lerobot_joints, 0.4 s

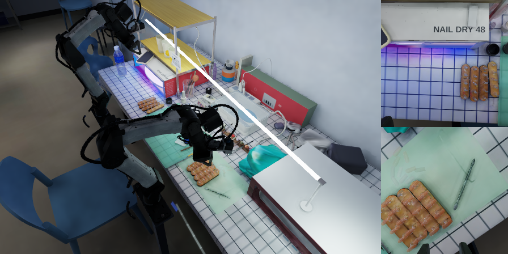R joints -8 66 58 -64 8 28, 232 -368 170, 28 -19 -94, -60 -80 -2, 25. L joints 13 77 98 -84 5 10, 273 359 318, 47 2 -88, 3 -100 -1, 94. Camera -133 -806 907, 39 60 -70, 84 -55 -1
{"right_j1.pos": -8.2, "right_j2.pos": 65.9, "right_j3.pos": 58.1, "right_j4.pos": -64.0, "right_j5.pos": 8.4, "right_j6.pos": 27.6, "right_grip.pos": 27, "left_j1.pos": 13.0, "left_j2.pos": 76.6, "left_j3.pos": 97.7, "left_j4.pos": -83.7, "left_j5.pos": 5.0, "left_j6.pos": 10.4, "left_grip.pos": 100}

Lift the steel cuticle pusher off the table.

{"right_j1.pos": -7.6, "right_j2.pos": 66.9, "right_j3.pos": 47.6, "right_j4.pos": -55.8, "right_j5.pos": 13.9, "right_j6.pos": 42.9, "right_grip.pos": 26, "left_j1.pos": 13.0, "left_j2.pos": 76.6, "left_j3.pos": 97.7, "left_j4.pos": -83.7, "left_j5.pos": 5.0, "left_j6.pos": 10.4, "left_grip.pos": 100}
